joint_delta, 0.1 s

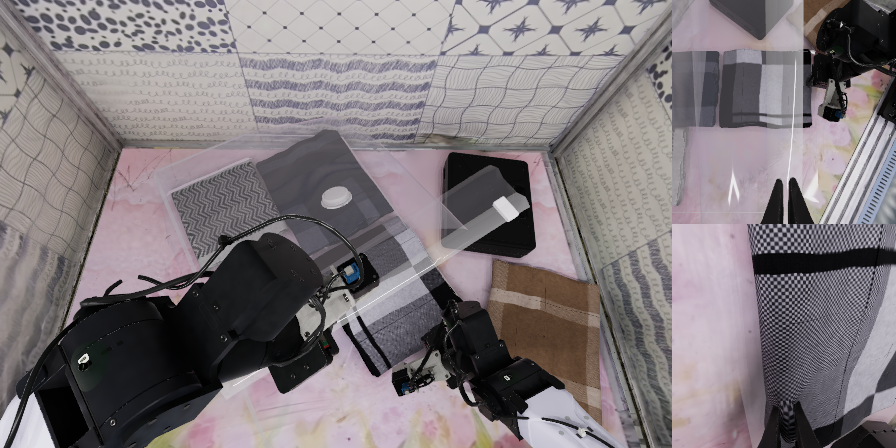R joints 24 76 32 -19 -2 -96, 257 -182 36, 38 21 -90, 78 45 44, 9. L joints -50 91 108 -74 4 9, 234 12 320, 28 -48 -83, -86 -50 0, 3. Camera 145 0 766, 44 0 -90, 1 -100 0

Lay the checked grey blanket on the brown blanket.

R528410472438502504491 L500500500500500500497
